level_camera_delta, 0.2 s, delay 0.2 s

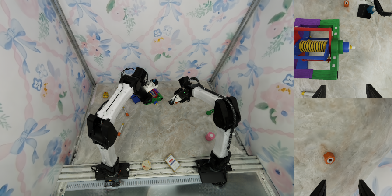R 250 761 611, -14 89 44, -54 -44 71, 43. L 10 610 483, 41 87 28, 56 0 -83, 54. Camera 859, 1 78 62, 100 -1 0

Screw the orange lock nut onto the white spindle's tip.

R513513496485503496501 L500500500500500500500
